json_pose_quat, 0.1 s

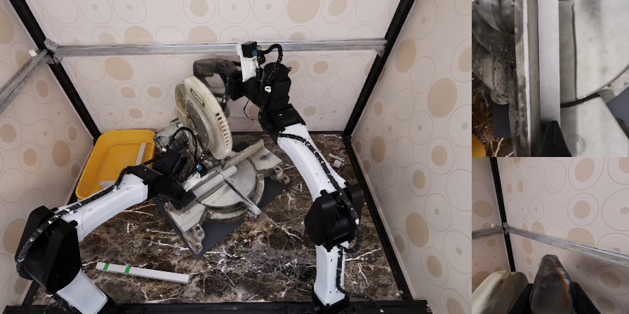R 539 -46 473, 76 64 12, 65 -76 -3, 37. L 337 96 124, 34 -25 -91, -77 -62 -12, 0. Camera -129 -65 882, 64 0 -77, -1 -100 -1
{"right": {"position": [0.539, -0.046, 0.473], "rotation": [0.270, -0.626, -0.219, -0.698], "gripper": 0.037}, "left": {"position": [0.337, 0.096, 0.124], "rotation": [0.038, 0.876, -0.432, 0.211], "gripper": 0.000}}

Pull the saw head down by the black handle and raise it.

{"right": {"position": [0.535, -0.050, 0.487], "rotation": [0.257, -0.617, -0.220, -0.710], "gripper": 0.030}, "left": {"position": [0.332, 0.103, 0.100], "rotation": [0.022, 0.886, -0.430, 0.171]}}
